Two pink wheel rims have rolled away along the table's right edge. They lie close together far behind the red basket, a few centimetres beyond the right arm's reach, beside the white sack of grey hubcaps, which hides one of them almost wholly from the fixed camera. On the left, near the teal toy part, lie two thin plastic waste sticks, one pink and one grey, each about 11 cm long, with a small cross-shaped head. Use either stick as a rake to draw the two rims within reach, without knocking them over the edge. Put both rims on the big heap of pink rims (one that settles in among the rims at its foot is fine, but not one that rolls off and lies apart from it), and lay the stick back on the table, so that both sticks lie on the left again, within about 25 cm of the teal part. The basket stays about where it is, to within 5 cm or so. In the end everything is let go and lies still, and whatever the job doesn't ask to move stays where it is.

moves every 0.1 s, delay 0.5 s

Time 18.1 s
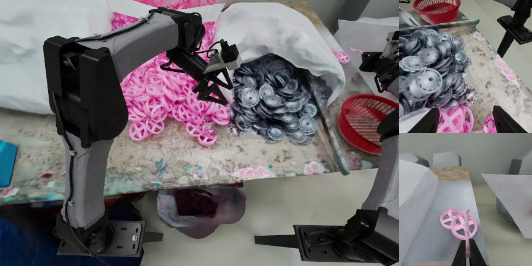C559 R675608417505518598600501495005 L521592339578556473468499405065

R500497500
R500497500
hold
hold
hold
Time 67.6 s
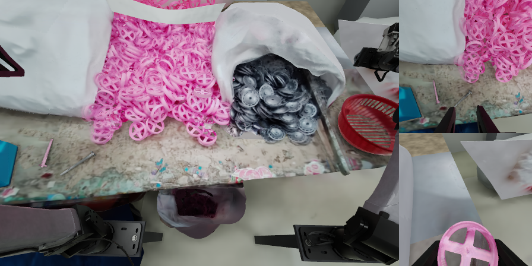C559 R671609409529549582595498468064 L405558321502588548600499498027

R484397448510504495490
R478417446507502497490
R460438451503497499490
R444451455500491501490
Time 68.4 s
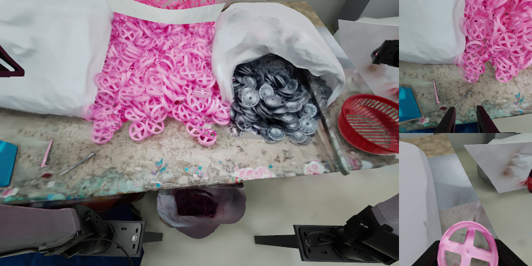C559 R657584381528551581595498468064 L405558321502588548600499498027

R412474467497481501490
R408484470497482502490
R405495477496483502490
R407503480495485501490
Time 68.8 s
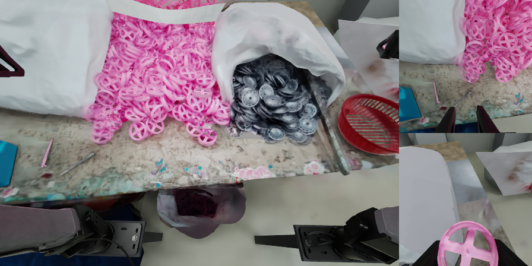C559 R634568369516549585598499482064 L405558321502588548600499498027

R415504483496489501490
R422503484497492501490
R425500484498494500490
R424497485499494500490
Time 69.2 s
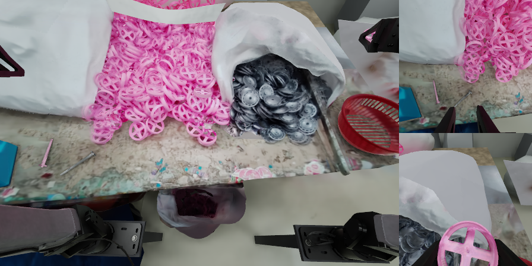C559 R607561363498549587600499503064 L405558321502588548600499498027

R423497488500495500490
R425498494500495501490
R432502509500499501490
R436504523502501501490
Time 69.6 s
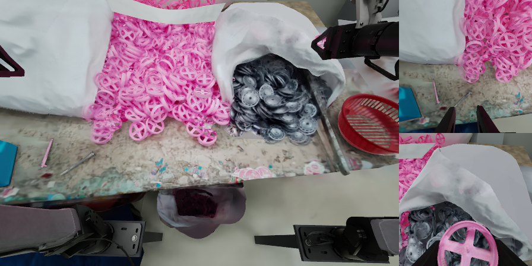C559 R572564360481552583597499523064 L405558321502588548600499498027

R438505534503503501490
R436504539505504502490
R433502543506504503490
R432502543506504503490
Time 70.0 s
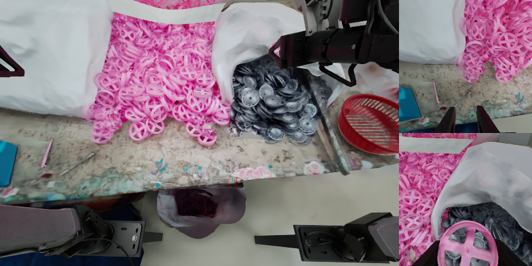C559 R547567356471554579594499535064 L405558321502588548600499498027

R435505539504503503490
R440508535503502502490
R452514526501502501490
R461520519498502499490
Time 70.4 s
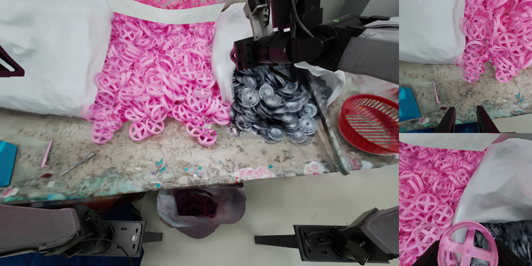C559 R524574367470555578593498538064 L405558321502588548600499498027

R475528510495502497490
R484533506494502497490
R495536501493502496490
R499535500494503497490
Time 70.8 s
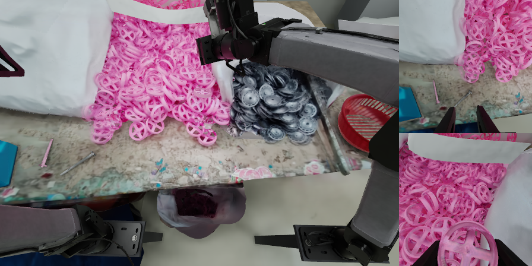C559 R501578379466550580592499540064 L405558321502588548600499498027

R500529499495503498490
R501528499496502498490
R501530499497502498490
R500531500498502498490
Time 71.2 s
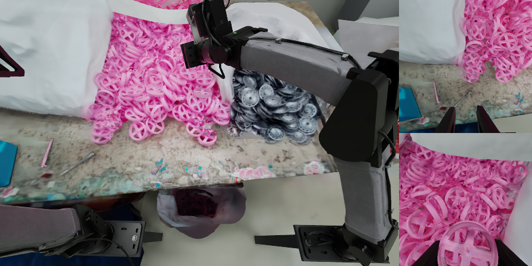C559 R494587382467554577591499540064 L405558321502588548600499498027

R499526500
R499520501
R499514501
R499511501
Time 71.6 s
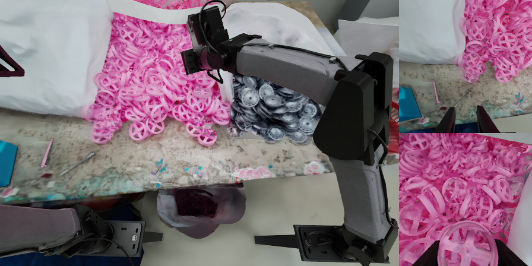C559 R494593381468557576592499540064 L405558321502588548600499498027

R499511501
R500511500
R500512500
R500511500
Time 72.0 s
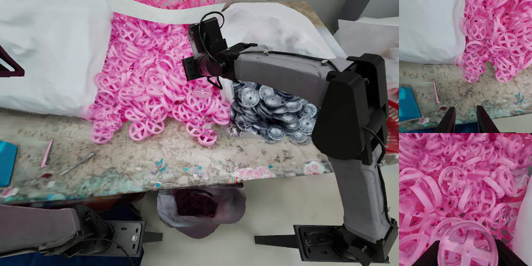C559 R494597381468557575592499540064 L405558321502588548600499498027

R500508499
R500503499
hold
hold
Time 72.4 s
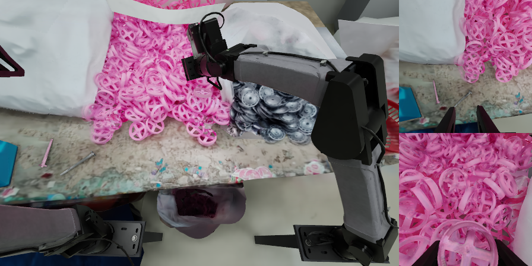C559 R494598382468557576592499540064 L405558321502588548600499498027

hold
hold
R501500499500500500515
R500500499500500500515
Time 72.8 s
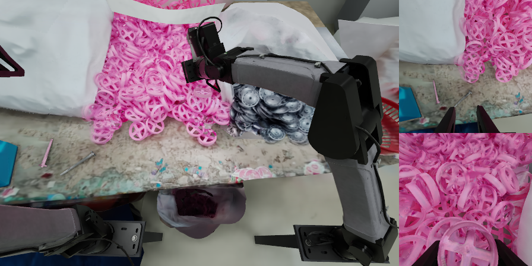C559 R494600382470558576592498538064 L405558321502588548600499498027

R501500500500500500512
R500502498
R500502498
R500502498
R501495496
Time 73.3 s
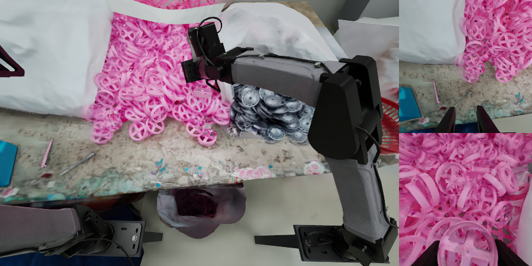C559 R494599382470557577593498537076 L405558321502588548600499498027

R502488494
R504472488501499501500
R507455482502499501500
R511439471
R513423465504499502500
R518416455504500503500
R524420448503501503500
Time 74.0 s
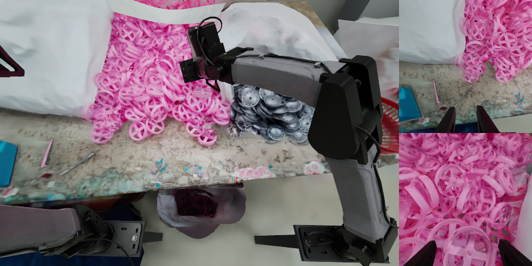C559 R494600382470557577593498537077 L405558321502588548600499498027

R524438455501502501500
R522454464
R516472481
R513485489
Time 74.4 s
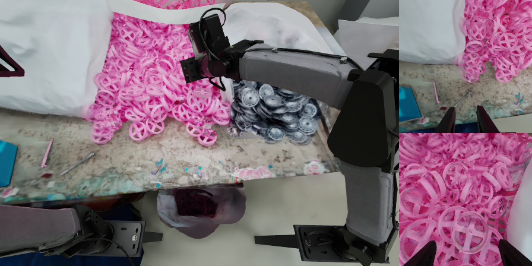C559 R497588372469559575592498540077 L405558321502588548600499498027

R510485495
R508482496
R507479497502502502500
R507479498503502502500
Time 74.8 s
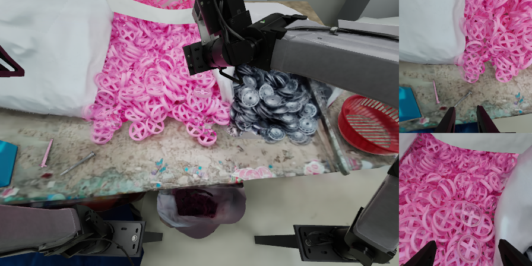C559 R501574360468558575591498540077 L405558321502588548600499498027

R506479498503502502500
R504479499503501503500
R502484500503501502500
R500492501
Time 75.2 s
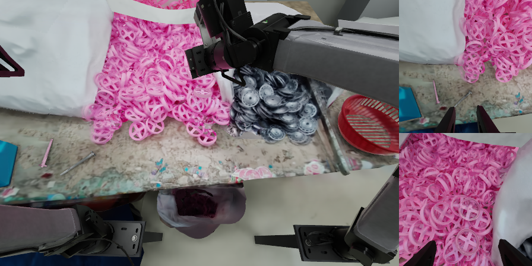C559 R502576359470560574592497540077 L405558321502588548600499498027

R499497502
R498499502
R498498501
R498499501
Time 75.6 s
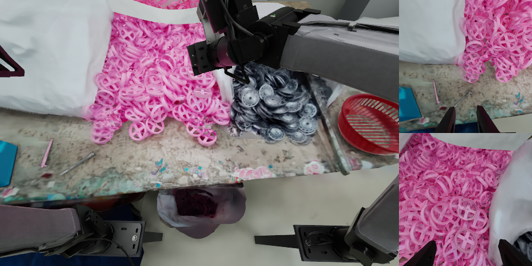C559 R503572358470558575592498538077 L405558321502588548600499498027

R498500501
hold
hold
R498501501
hold
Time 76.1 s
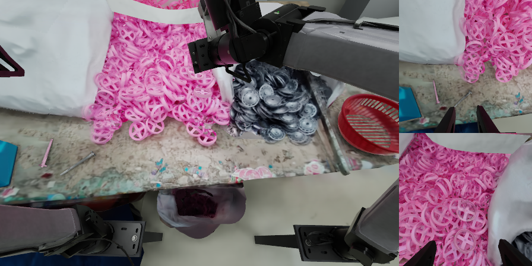C559 R504571358470558576593498538077 L405558321502588548600499498027

R499502501
R500503501
R500504501
R500504501
R500504501
R500504500
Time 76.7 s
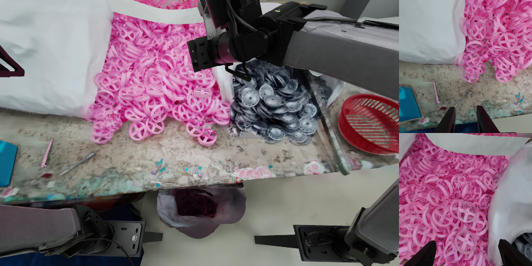C559 R503570358470557576592498538077 L405557321502588548600499498027

R500503500
R500504500
R500503501
R500503500
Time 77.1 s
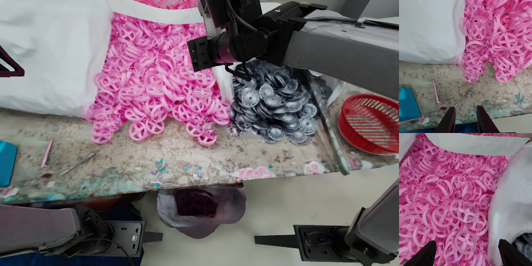C559 R503570358470557576592498538077 L405557321502588548600499498027

R500503500
R500503500
R500503500
R500503500
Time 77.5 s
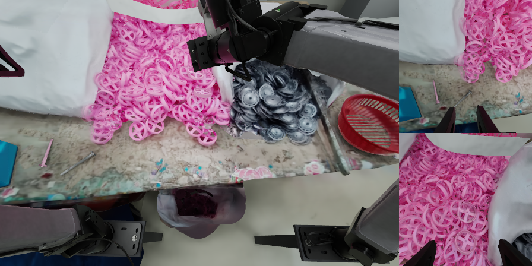C559 R503570358470557576592498538077 L405557321502588548600499498027

done
